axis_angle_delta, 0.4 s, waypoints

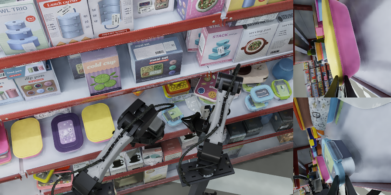R 302 -256 58, 67 54 -52, -43 -30 -85, 12. L 309 67 72, 52 77 -38, -20 -32 -93, 11. Camera -423 113 1562, 50 -13 -85, -25 -97 0

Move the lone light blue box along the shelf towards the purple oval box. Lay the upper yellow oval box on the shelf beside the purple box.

right position: 0.1 -0.1 -1.3; rotation: -0.77 0.08 -0.63 0.4; gripper: 3.0
left position: 0.0 -0.1 -1.6; rotation: 0.05 -0.37 -0.93 0.2; gripper: 2.4
